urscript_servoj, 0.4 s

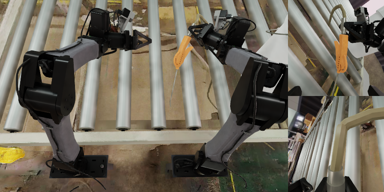R joints -14 112 72 14 -50 38, 526 -220 157, 74 61 -29, 12 -54 -83, 24. L joints -11 117 80 3 62 -23, 458 -14 160, 20 -94 -28, -54 -34 77, 92. Camera -4 2 698, 39 -2 -92, -1 -100 2
servoj([-0.2375, 1.9589, 1.2531, 0.2398, -0.8681, 0.6674]) # right
rq_move(188) # right
servoj([-0.2005, 2.0338, 1.3961, 0.0585, 1.0836, -0.3930]) # left
rq_move(0) # left

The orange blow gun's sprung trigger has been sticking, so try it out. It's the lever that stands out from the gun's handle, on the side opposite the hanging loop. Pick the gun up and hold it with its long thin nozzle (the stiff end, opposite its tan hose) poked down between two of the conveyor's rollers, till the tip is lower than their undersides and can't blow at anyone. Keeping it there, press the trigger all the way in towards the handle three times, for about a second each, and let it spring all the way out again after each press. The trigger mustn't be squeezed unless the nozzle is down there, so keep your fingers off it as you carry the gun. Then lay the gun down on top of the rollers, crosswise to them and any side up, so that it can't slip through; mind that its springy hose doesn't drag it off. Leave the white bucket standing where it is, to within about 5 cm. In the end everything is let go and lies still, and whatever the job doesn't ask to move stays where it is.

servoj([-0.2321, 1.9795, 1.1749, 0.8078, -1.1756, 0.8346]) # right
rq_move(255) # right
servoj([-0.2620, 2.2980, 1.5552, 0.5790, 1.2632, -0.7006]) # left
